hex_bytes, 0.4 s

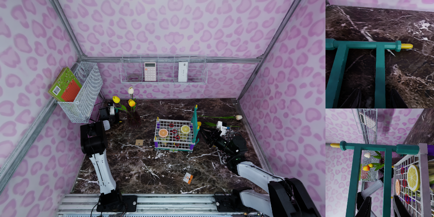R 203 664 392, -74 -1 68, 3 100 5, 27. L -379 869 647, -5 62 78, 100 1 6, 38. Camera 886, -1 77 63, 100 1 0

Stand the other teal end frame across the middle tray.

9AD83D80D6518F5564B1C8007FC7FF80080080098B
